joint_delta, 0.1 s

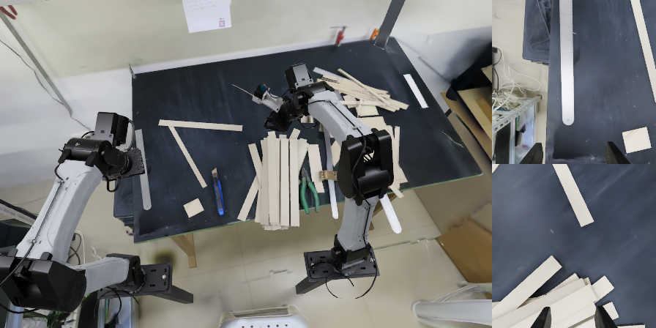R joints 13 111 93 -47 -24 -38, 435 -131 145, 28 49 -83, 84 -54 -4, 35. L joints -10 73 69 -66 -9 -19, 274 283 192, 36 9 -93, 18 -98 -3, 49. Camera -128 -24 912, 47 -2 -88, -7 -100 -1

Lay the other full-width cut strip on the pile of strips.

R532664670479427383499 L602475498508558625501
